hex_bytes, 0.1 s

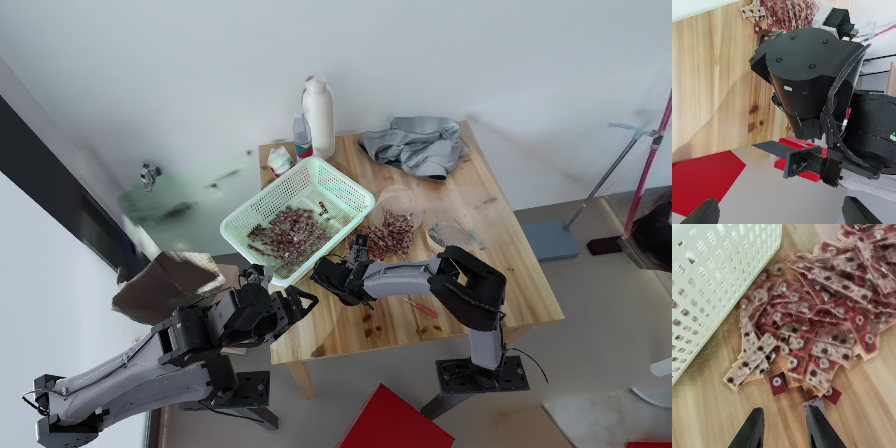R 34 935 473, 9 70 71, 98 8 -20, 29. L -87 761 287, 65 62 43, 61 -77 19, 79. Camera 976, -2 84 55, 100 2 0

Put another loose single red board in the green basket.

7FE804805800800800AD6800800800800800800221
